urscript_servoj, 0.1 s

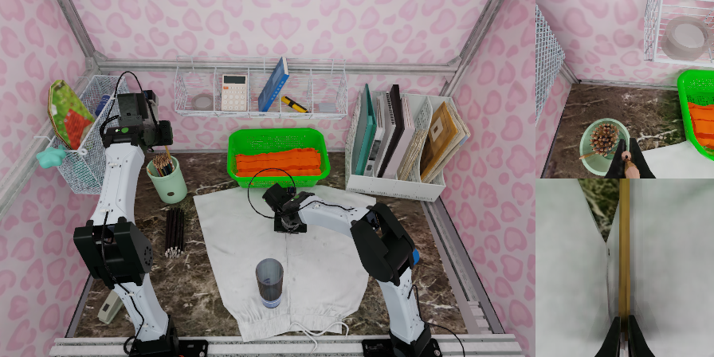R joints 41 122 89 -40 16 43, 376 -30 18, 37 -3 -93, -7 -100 0, 9. L joints 7 108 116 -44 3 1, 531 358 305, 79 4 -61, 6 -100 1, 5. Camera -128 40 876, 64 0 -77, 0 -100 -1
servoj([0.7224, 2.1349, 1.5497, -0.7015, 0.2783, 0.7592]) # right
rq_move(230) # right
servoj([0.1190, 1.8874, 2.0188, -0.7752, 0.0585, 0.0186]) # left
rq_move(241) # left

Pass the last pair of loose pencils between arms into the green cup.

servoj([0.7276, 2.1192, 1.5676, -0.7360, 0.2797, 0.7644]) # right
rq_move(255) # right
servoj([0.1185, 1.8480, 1.8744, -0.6360, 0.0479, 0.0166]) # left
rq_move(255) # left
